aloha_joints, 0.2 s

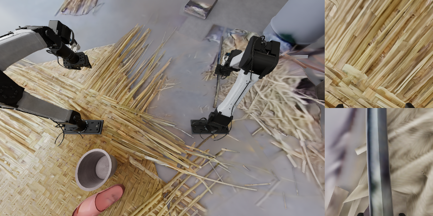R joints -22 127 65 3 -4 -7, 443 -532 36, 51 -13 -85, -25 -97 -1, 33. L joints -2 90 70 -57 -3 -14, 327 363 222, 24 6 -97, 20 -98 -1, 59. Camera -128 -91 746, 36 0 -93, 0 -100 0
[-0.032, 1.569, 1.222, -0.991, -0.060, -0.238, 0.63, -0.387, 2.210, 1.137, 0.051, -0.075, -0.114, 0.35]

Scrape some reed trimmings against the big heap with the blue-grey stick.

[-0.032, 1.569, 1.222, -0.991, -0.060, -0.238, 0.63, -0.313, 1.998, 1.104, -0.053, -0.052, -0.072, 0.00]
